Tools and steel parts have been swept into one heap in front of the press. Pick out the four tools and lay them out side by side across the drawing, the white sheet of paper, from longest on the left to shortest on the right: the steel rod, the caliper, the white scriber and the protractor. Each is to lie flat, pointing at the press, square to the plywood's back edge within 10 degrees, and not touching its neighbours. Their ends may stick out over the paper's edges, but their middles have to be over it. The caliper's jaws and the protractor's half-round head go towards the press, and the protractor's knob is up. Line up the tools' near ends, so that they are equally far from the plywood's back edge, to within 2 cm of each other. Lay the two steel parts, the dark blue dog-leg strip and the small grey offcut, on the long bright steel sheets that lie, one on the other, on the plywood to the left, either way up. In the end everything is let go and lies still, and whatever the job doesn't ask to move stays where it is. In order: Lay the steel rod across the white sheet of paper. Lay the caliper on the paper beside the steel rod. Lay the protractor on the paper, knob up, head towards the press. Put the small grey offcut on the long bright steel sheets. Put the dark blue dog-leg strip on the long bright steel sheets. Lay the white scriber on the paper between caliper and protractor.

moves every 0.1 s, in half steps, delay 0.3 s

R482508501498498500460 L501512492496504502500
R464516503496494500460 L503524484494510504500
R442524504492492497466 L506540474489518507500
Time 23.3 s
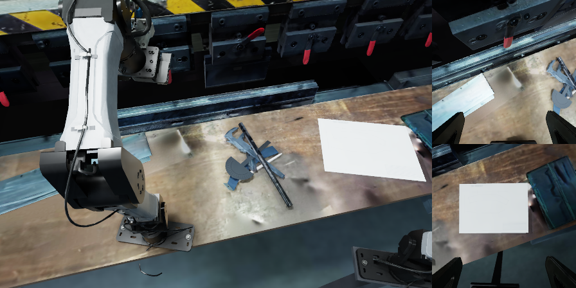C555 R639612352500589545599505490092 L461607373509587548599498486092

R431524505494492498485 L507544464489524509500
R434520503494496496493 L509538465491526509500
R436518501496498496500 L509538465491528511500
R434518503496498496500 L509542465491530511500
R432524503494498496500 L509546463489530511500
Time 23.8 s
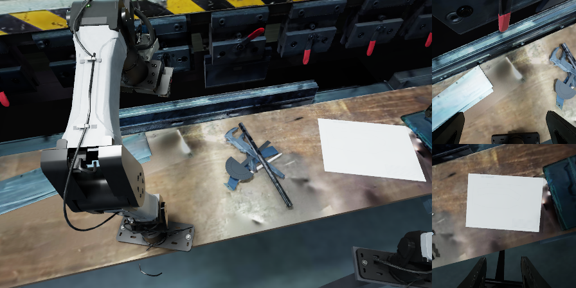C555 R627618353495593537600505499039 L462616368510592538598498479092

R458514503 L506528474495522510500
R457518507496502498500 L506528476497524510500
R447524510494498496500 L506534472495526510500
R429532509492494497500 L506544466491528511500
R453524507 L503528480495522510500
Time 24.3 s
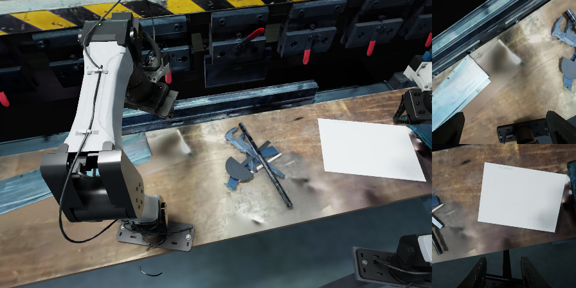C555 R613623353495594533600503505039 L463626362510596527594499466092

R455522507496500498500 L503528480495522510500
R445522510496498496500 L504534476495524510500
R427532511492494495500 L506546468491528509500
R451522510494498498500 L503528480495522508500
R451518510496498498500 L503528480495522508500
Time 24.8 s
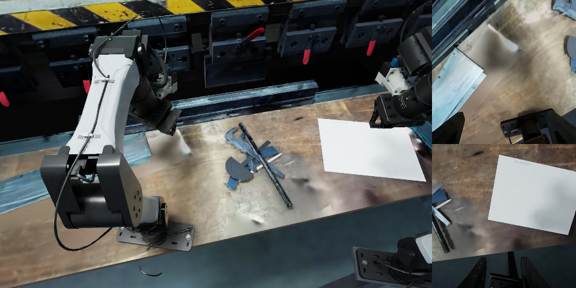C555 R600628354494596527599503512039 L464634355509598517589500454092

R443516512498496500500 L504536476495524510500
R423520514496492500500 L504548468491528511500
R447508516 L501530480495522508500
R442504520502498502500 L501530486498520506500
R432502521504496502500 L501538488500518506500
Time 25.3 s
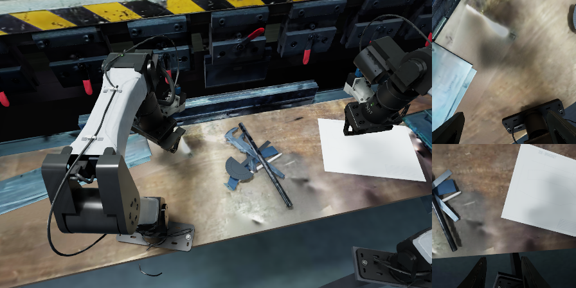C555 R588637354496598517598501519039 L465644349506600507582499442092

R414510522500492502500 L503550480495520508500
R441504518 L501532486498516506500
R441504518500496504500 L500522494500512504500
R430504519500494504500 L500522500504508502500
R410512518498490504500 L500530498502508502500
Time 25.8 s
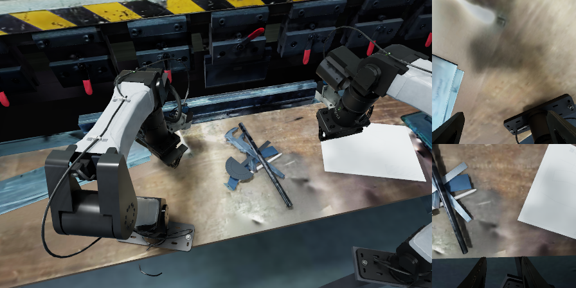C555 R575643355497599511597500524039 L466652345503600500576498435092

R435510511498494504500 L500520498502508502500
R437508509496494504500 L500506500502506502500
R427506511496494506500 L502498502504506500500
R409514511494490506500 L502498504504506500500
R433512505496492506500 L502498504504506500500
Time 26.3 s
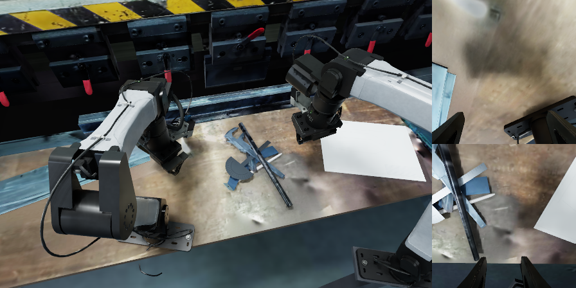C555 R564647357498600507596500529039 L466657345503600500575498433092

R437516505496494506500 L502498504504504500500
R433514509496494506500 L502496504504504500500
R425520509494492504500 L502496504504504500500
R438532503494492504500 L502496504504504500500
R456532503496496504500 L502496504504504500500
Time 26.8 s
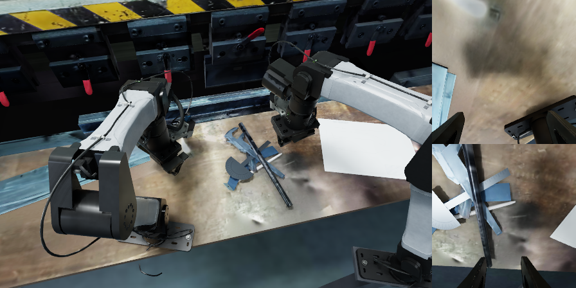C555 R551652360497600504594501535039 L466657345503600500574498433092

R468524504 L502496504504504500500
R467518508500498506500 L500496504
R474512504500498506500 L500496504
R476510504500498506500 L500498504
R480508505502500506500
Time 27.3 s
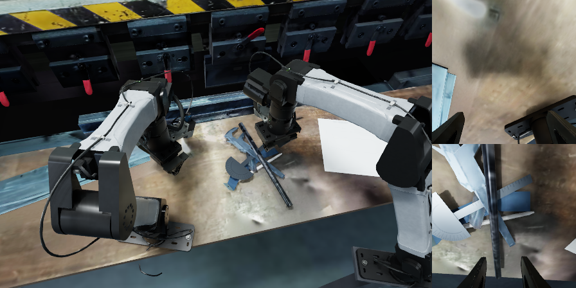C555 R545660359500600499592501538039 L466657345503600500574498432092

R482512503
R486518499
R490524495
R492520493
R492512493
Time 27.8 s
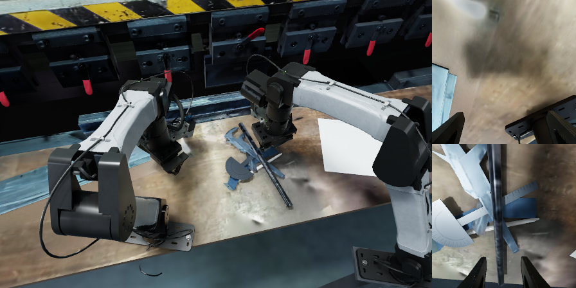C555 R543662361498600500592502538039 L466657345503600501573499432092

R490508493
R490506495
R490506495
R490506495
R490506495
R490506495
R492506495
R494502498
hold
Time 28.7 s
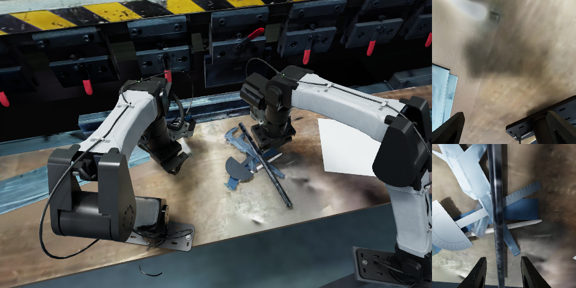C555 R542664360498600499592502538039 L466657345503600501573499432092

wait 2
R498512502
R496526500
R500544496500498500500
R503552492
R505546490
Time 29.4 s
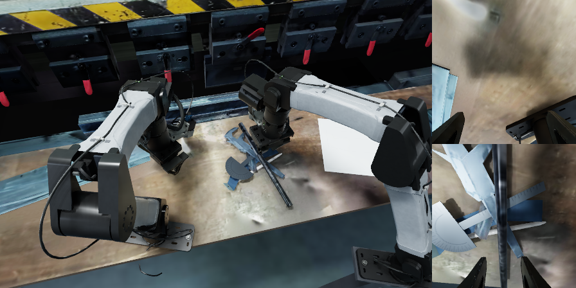C555 R541666360496600500592504538039 L466657345503600501573499432092

R505538492
R504532494
R506528496
R506526496
R504520496
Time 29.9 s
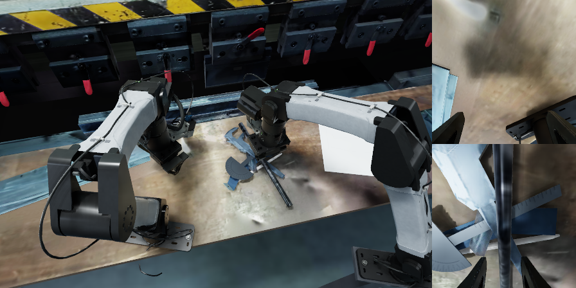C555 R541674360496600500592504539039 L466657345503600501573499432092

R504520496
R504520496
R504520496
R506514496
R504508496
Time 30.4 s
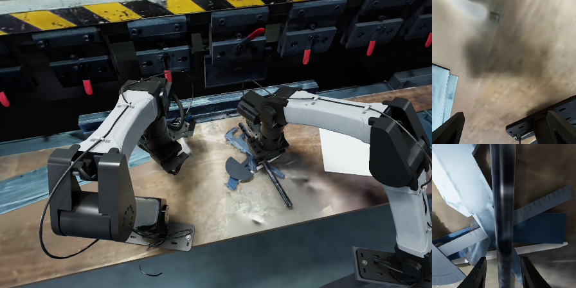C555 R541678360496600500592504539039 L466657345503600501573499432092

R504504496
R504502496
R504502496
R504502496
R504502496
R504502496
R504502496
R504502496
R504502498
R502502498
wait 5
R502500498498498500461
R502500498498498500461
R500500498500498500485
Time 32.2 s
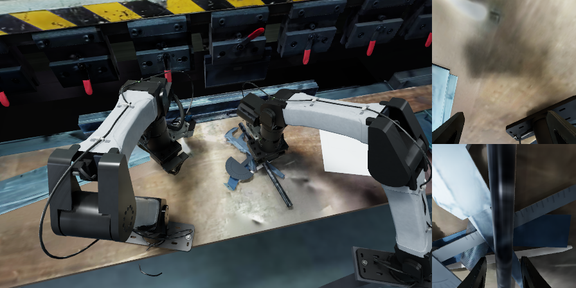C555 R541679360496600500592503539039 L466657345503600501573499432092

R496496500500500502486
R498496498498500500486
R498496498
R496486500
R496474502
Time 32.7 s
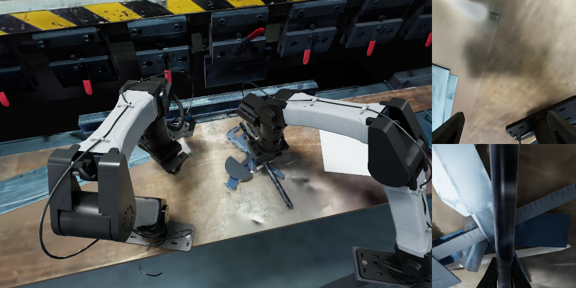C555 R541679359497600500592503539015 L466657345503600501573499432092

R496446502502500504490
R489418507506500506490
R481380517511500513490
R472348526519500519490
R472332532522500526490
R476360530522500524490
R484354529524500524490
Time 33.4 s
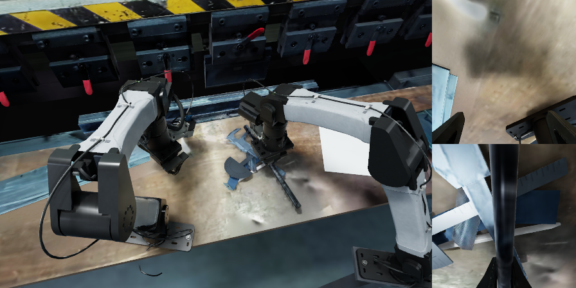C555 R545672356503600493592500539015 L466657345503600501573499432092

R508364535522500522490
R525368546522498522490
R532400550521498520490
R537422549519500515490
R529434540517498513490
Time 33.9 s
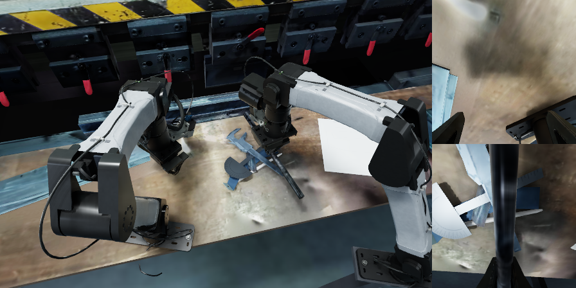C555 R544660358500600494592502539016 L466657345503600501573499432092

R524442528515496511490
R516448521515496511490
R513452519513498511490
R509450519515500511490
R507450519515500511490
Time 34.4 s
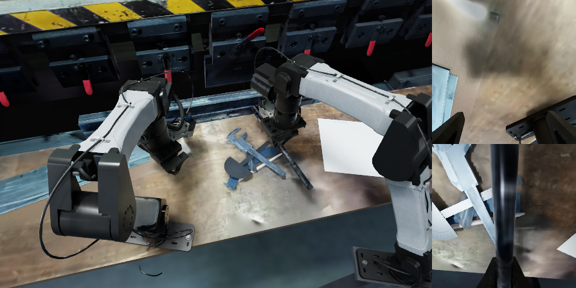C555 R550661362501600493592502539016 L466657345503600501573499432092

R509454519515500511490
R509452519515500511490
R507446521515500511490
R505438518515500511490
R503434520515500511490
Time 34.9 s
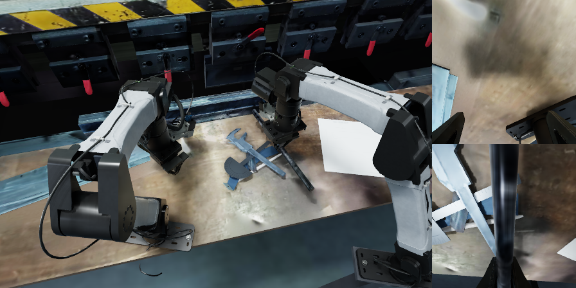C555 R551664362501600492592502539016 L466657345503600501573499432092

R501434520515500511490
R498434522517500513490
R498434522517500513490
R500434522517500513490
R500434522517500513490
R500434522517500511490
R500434522517502511490
R500434522517502513490
R498434522517500513490
R498434522517502513490
R500434522517500511490
R500434522517502511490
R498434522517502513490
R498434522517502513490
R500500500500500500490
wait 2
R501486508
R499474512508502505490
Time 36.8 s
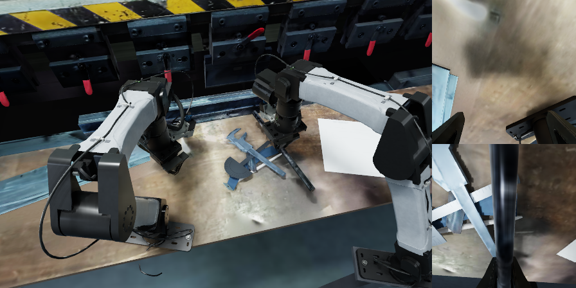C555 R552666362503599490592501540016 L466657345503600501573499432092

R497472512508500507490
R495472510508500507490
R501458512510500507490
R509444513510502507490
R534438525513504509490
R558430534515508511490
R560428536517506511490
R568436535517506511490
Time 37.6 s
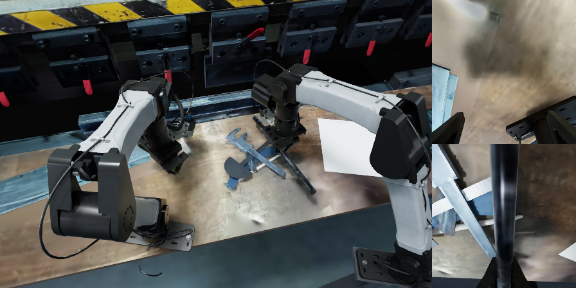C555 R554668361505599487592501539016 L466657345503600501573499432092

R570450533517504509490
R580460532516504507490
R564460529516504507490
R566458529516502507490
R568458531518502507490
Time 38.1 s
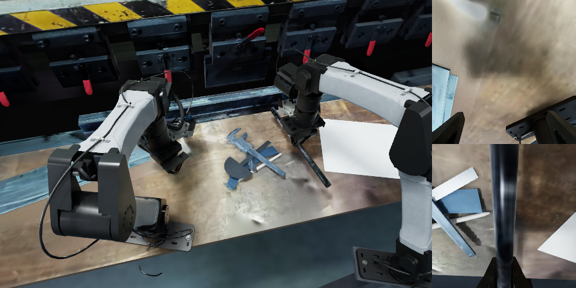C555 R568665366501599489595503532016 L466657345503600501573499432092

R580458536520504507490
R564458531518504505490
R564458529518502505490
R568462531518502505490
R578462534518502505490
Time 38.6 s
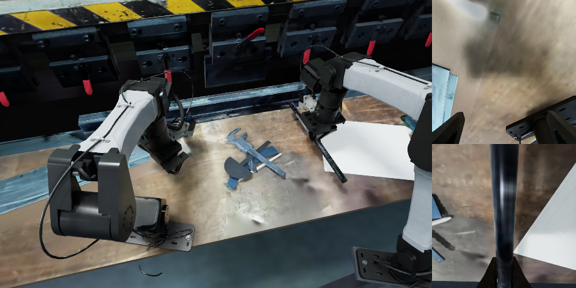C555 R583665371498600492597504526016 L466657345503600501573499432092

R564460529516502505490
R558472526518502505490
R552484526518500503490
R543484521516498503490
R531490514514500503490
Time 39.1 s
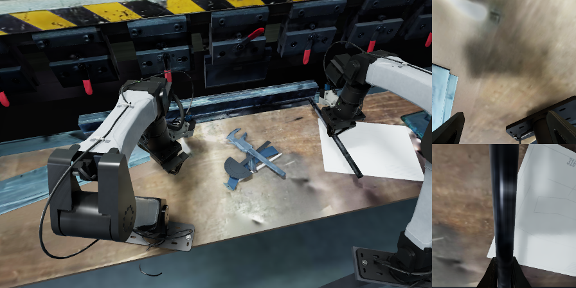C555 R596667376497600495598504521016 L466657345503600501573499432092

R517498513514498503490
R507500511512498501490
R507496509510498501490
R507488511510498501490
R507488511510498501490
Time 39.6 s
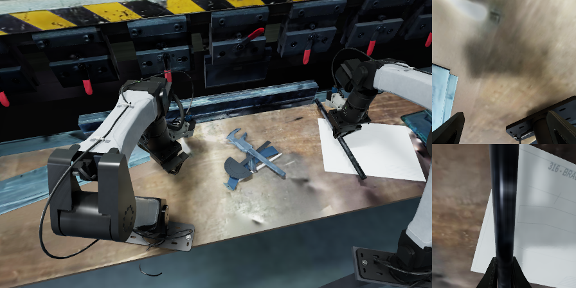C555 R601673377496600497598504521016 L466657345503600501573499432092

R507490511510498501490
R507492511510500501490
R507494511508500501490
R507494511508500501490
R507492513508500501490
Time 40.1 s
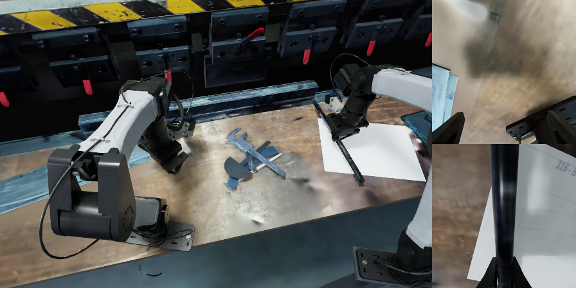C555 R601676377496600498597504522016 L466657345503600501573499432092

R507488511508500501490
R507484511506500500490
R507482511506500500490
R507480511508500501490
R507480513508500501490
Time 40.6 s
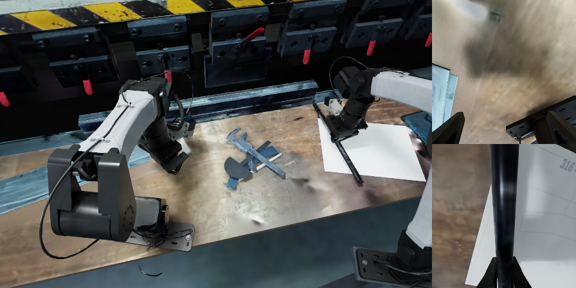C555 R601677378496600499597504522016 L466657345503600501573499432092

R507482511506500500490
R507482511508500501490
R507480513508500501490
R507482511506500500490
R507480513508500501490
R507480513508500501490
R507480513508500501490
R507480513508500501490
R507480513508500501490
R505480510506500500490
R503482510506500500490
R499482510506500500490
R499482510506500500490
R499486510506500500490
R499492510506500500490
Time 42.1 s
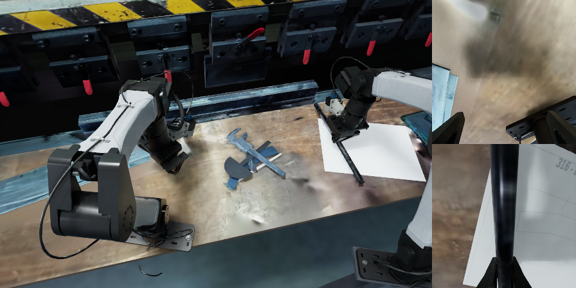C555 R602678378496600499598504522016 L466657345503600501573499432092

R499502510506500500490
R500512506
R500516500
R502518494
R502512498
R500508498
R500506498
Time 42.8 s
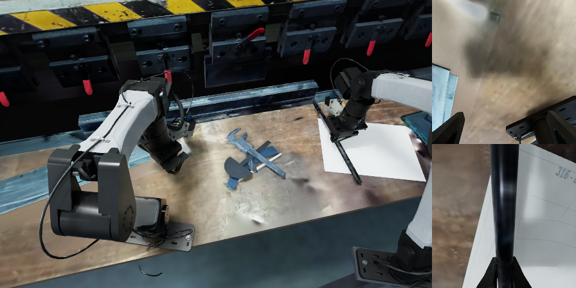C555 R602679379495600502597504522016 L466657345503600501573499432092

R500506498
R500506498500500500524
R500506498500500500524
R502506496498500500518
R502506494
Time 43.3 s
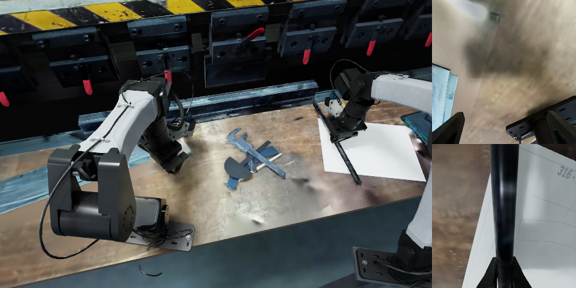C555 R602680379495600502597504522020 L466657345503600501573499432092

R502506494
R500506494
R500506494
R502506494
R500492494
R502480494
R500448496
R500416506
R493386516508498503500
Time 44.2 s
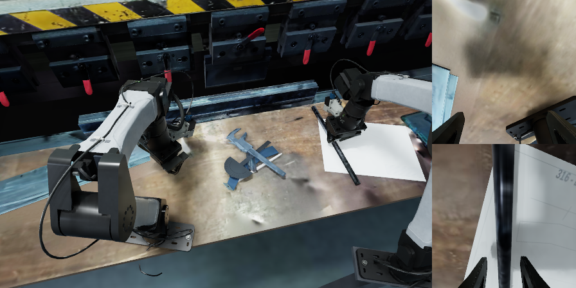C555 R602680379495600501597504522038 L466657345503600501573499432092

R489376515510498503500
R463396507508492503500
R436422499506484502500
R414456492504480502500
R403480487504478502500
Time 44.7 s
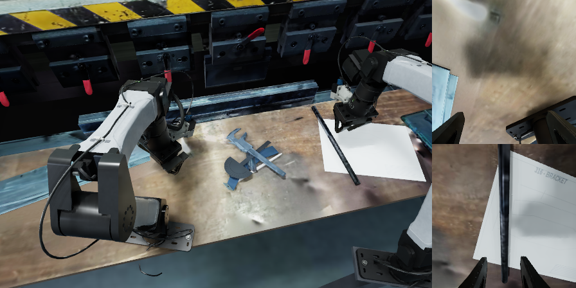C555 R602659379495600502597504522038 L466657345503600501573499432092

R405492483502480502500
R437496487500488500500
R437496489500490500500
R429498487500488500500
R413502484498484500500
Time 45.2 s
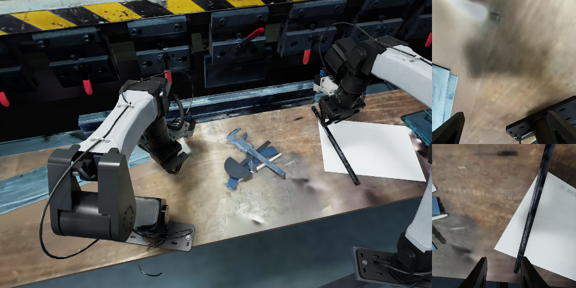C555 R584653377494600504592504538038 L466657345503600501573499432092

R433508487496488500500
R435516489494488500500
R427524487494486498500
R411524483494482498500
R429524483492486497500
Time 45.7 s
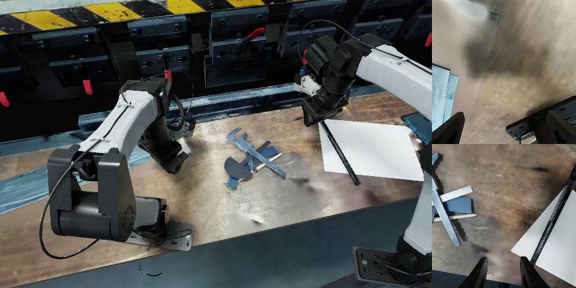C555 R572650375491599507588504547038 L466657345503600501573499432092

R433522485494488498500
R427522485494488498500
R413522484494484496500
R431526483494486496500
R433532485494486496500
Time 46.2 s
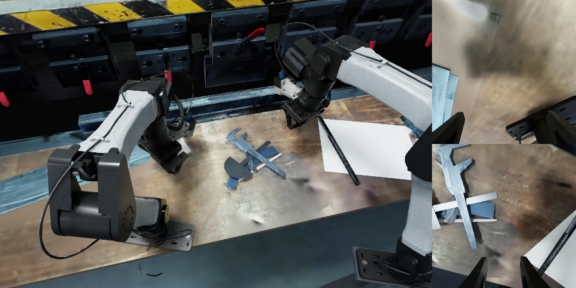C555 R558649373490599507582504557038 L466657345503600501573499432092

R433534485492488493500
R429534487492486493500
R437550481491488491500
R455558485489492491500
R473560488489494489500
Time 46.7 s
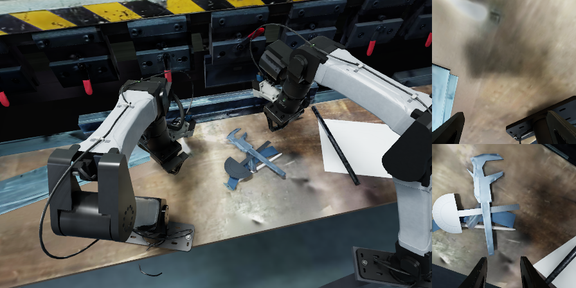C555 R543649371489599506575504566038 L466657345503600501573499432092

R479556490489496489500
R485552491489498489500
R487548491491498491500
R491548491491498491500
R493548489491498489500
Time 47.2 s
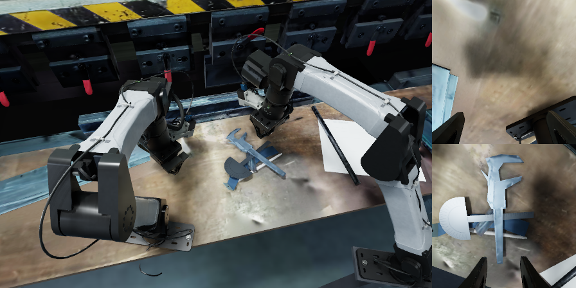C555 R538655370492600502572504569038 L466657345503600501573499432092

R493554489489498489500
R493552487489500489500
R493542487491500491500
R493534489492500493500
R493530489492498493500
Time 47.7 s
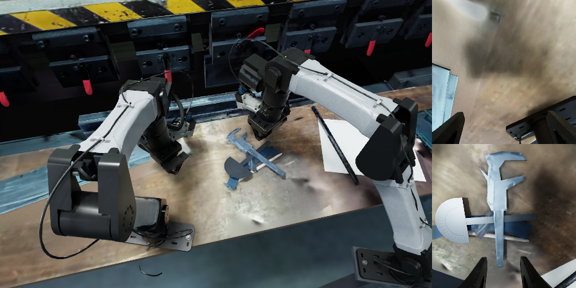C555 R538658370494600500572504569038 L466657345503600501573499432092

R493530489492498493500
R493528489494498494500
R493530491494500494500
R493530489492500493500
R493530487492500493500
R493530489494498494500
R493530491494498494500
R495530488492498493500
R493530487492500493500
R495530488492500493500
R495530490492500493500
R495530488492498493500
R493530489492498493500
R495530490492500493500
R493544485489498491500
R491558483485498489500
R489586479479498486500
R488604475475498484500
R488586475479498488500
R490580475483498491500
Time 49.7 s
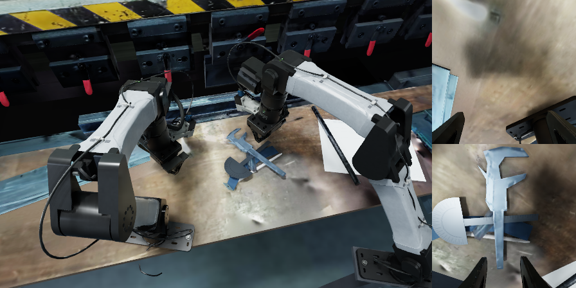C555 R538661369496600498572505569038 L466657345503600501573499432092

R492570477484498493500
R496578474483500491500
R498576472483500489500
R500578472485498489500
R500574472487498489500
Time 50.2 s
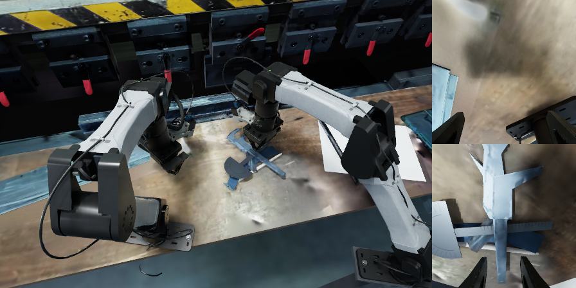C555 R537670368499600492572507569038 L466657345503600501573499432092

R500570472487498491500
R502566472487500491500
R502562474487500491500
R502560474487500491500
R502562474487500491500
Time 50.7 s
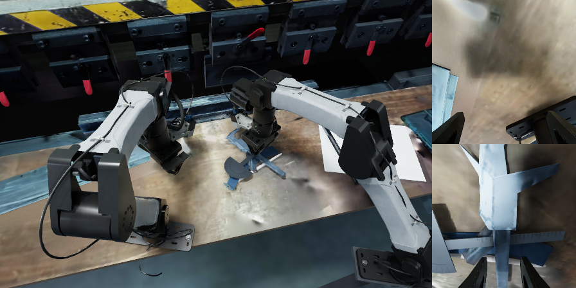C555 R537676367500599490572507569038 L466657345503600501573499432092

R502562472487500491500
R502558472487500491500
R502552474487500491500
R502548474487500491500
R502548474489500491500
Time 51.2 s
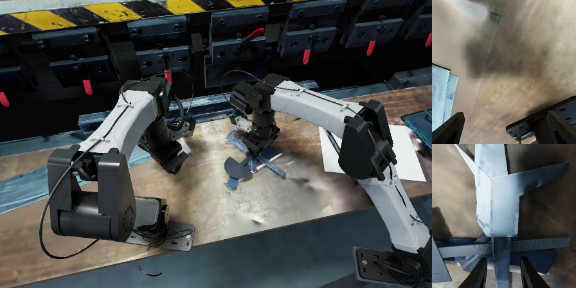C555 R537679367500599490572507569038 L466657345503600501573499432092

R502546474489500491500
R502546474489500491500
R502544476489500491500
R502544474489500491500
R502544476489500491500
R502544476489500491500
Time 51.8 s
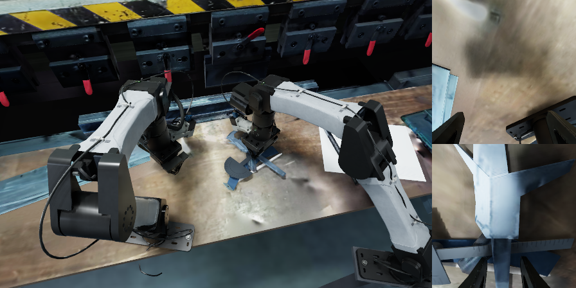C555 R537679367501599489572507569038 L466657345503600501573499432092

R502544476489500491500
R502544476489500491500
R502544476489500491500
R502542476489500491500
R502540478488500493500
R499540480490498493500
R499540480490498493500
R502540478490498493500
R502540478488498493500
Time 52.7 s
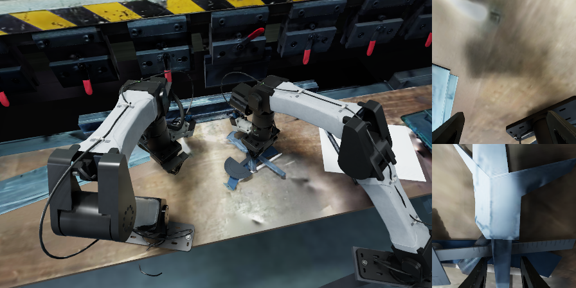C555 R537679367501599489572507569038 L466657345503600501573499432092

R502540478489498491500
R502540478488498493500
R499540480490498493500
R499540480490498493500
R502540478490498493500
R500500500500500500500
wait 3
R500504498
R498504498
R500506498
R500508498
R500508498500500500462
R500508498500500500462
R504506500500500498484
R506506500500500496483
R506506500500500496483
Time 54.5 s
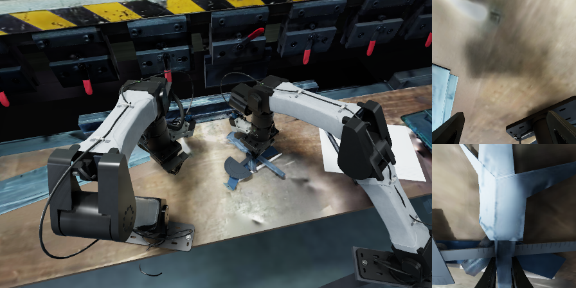C555 R536679366499599488572508569018 L466657345503600501573499432092

R506496500
R506488500
R504462504504500500490
R502438506508500505490
R501410512513500509490
R499382520519500515490
R511372535523500518490
